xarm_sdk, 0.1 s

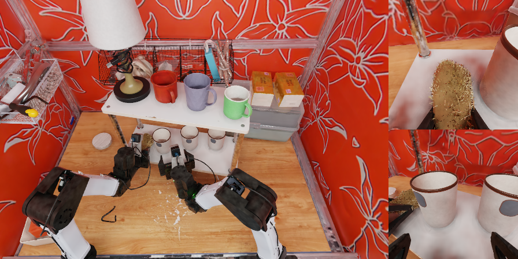R 380 31 121, 94 29 -15, 30 -96 0, 93. L 438 165 89, 91 -19 -36, -20 -98 0, 36. Camera -126 -55 882, 64 0 -76, -1 -100 -1
right.set_servo_cartesian([379.9, 31.1, 120.9, -178.2, -81.1, 15.4])
right.set_gripper_position(842)
left.set_servo_cartesian([437.7, 165.0, 89.0, 180.0, -68.6, -11.5])
left.set_gripper_position(326)

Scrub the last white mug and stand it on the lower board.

right.set_servo_cartesian([379.3, 31.6, 119.5, -178.9, -81.0, 16.3])
right.set_gripper_position(843)
left.set_servo_cartesian([436.8, 165.3, 86.9, 180.0, -68.0, -11.6])
left.set_gripper_position(259)
